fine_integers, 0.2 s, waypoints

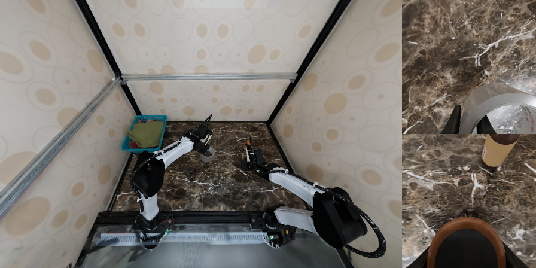R 304 -243 63, 57 -2 -82, 0 -100 2, 63. L 380 38 120, 37 -26 -89, -59 -81 0, 18. Camera -59 62 798, 64 -1 -77, -1 -100 1
30403,-24291,6293,29827,26,9271,6349,37988,3807,11962,27821,-9021,6644,1841

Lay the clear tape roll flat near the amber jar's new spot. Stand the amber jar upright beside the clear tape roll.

34309,-20550,8438,29688,909,10669,2233,40525,3523,11048,27918,-8391,7117,0
